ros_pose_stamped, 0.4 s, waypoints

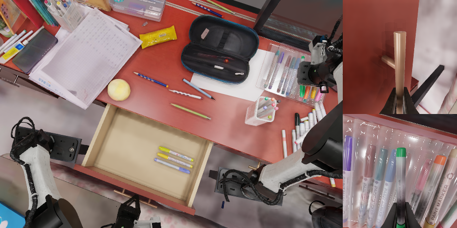R 372 -441 196, 18 2 -98, 8 -100 0, 11. L -124 21 68, 70 -10 -71, -70 11 -71, 9. Camera 28 -74 1027, 17 3 -99, 20 -98 0
right_pose: {position: {x: 0.3719, y: -0.4408, z: 0.1958}, orientation: {x: -0.995, y: -0.039, z: -0.092, w: 0.006}}
right_gripper: {position: 0.0110}
left_pose: {position: {x: -0.1245, y: 0.0210, z: 0.0684}, orientation: {x: -0.600, y: 0.702, z: -0.288, w: 0.252}}
left_gripper: {position: 0.0092}

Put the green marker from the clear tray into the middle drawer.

right_pose: {position: {x: 0.3476, y: -0.4040, z: 0.3033}, orientation: {x: -0.992, y: -0.081, z: -0.094, w: 0.006}}
right_gripper: {position: 0.0000}
left_pose: {position: {x: -0.1244, y: 0.0210, z: 0.0684}, orientation: {x: -0.600, y: 0.702, z: -0.288, w: 0.252}}
left_gripper: {position: 0.0000}
